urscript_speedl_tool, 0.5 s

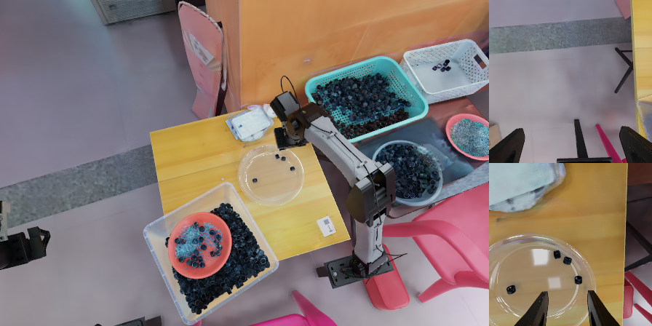R 145 865 437, -1 97 23, 98 -3 19, 40. L -515 693 92, -12 89 43, 97 0 25, 92. Camera 966, 0 92 39, 100 0 0

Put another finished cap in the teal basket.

speedl(in_tool([-0.068, -0.123, 0.040, 0.03, -0.17, -0.10]), a=5) # right
rq_move(145) # right
speedl(in_tool([0.000, 0.000, 0.000, 0.00, 0.00, 0.00]), a=5) # left
rq_move(0) # left
